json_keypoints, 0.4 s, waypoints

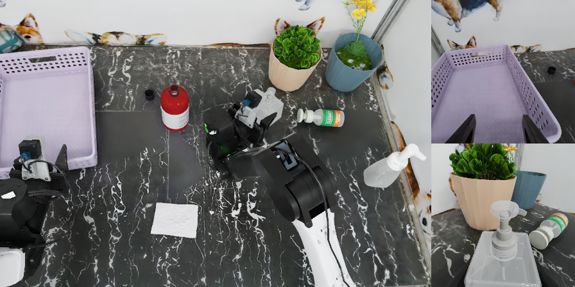R 508 -212 55, 70 -71 -9, -71 -70 7, 61. L 360 287 127, 98 -4 -22, -5 -100 -6, 51. Camera -4 2 858, 45 -9 -89, -5 -100 7
{"right": {"points": [424.0, -126.1, 66.1, 536.3, -183.1, 52.2, 478.8, -240.0, 57.6]}, "left": {"points": [243.3, 292.1, 153.5, 358.4, 252.0, 125.2, 362.2, 322.7, 129.6]}}

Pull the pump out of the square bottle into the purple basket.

{"right": {"points": [369.8, -102.5, 101.6, 488.6, -127.9, 95.2, 473.7, -165.5, 94.6]}, "left": {"points": [248.6, 299.7, 164.3, 340.6, 224.1, 126.2, 368.2, 288.6, 129.5]}}
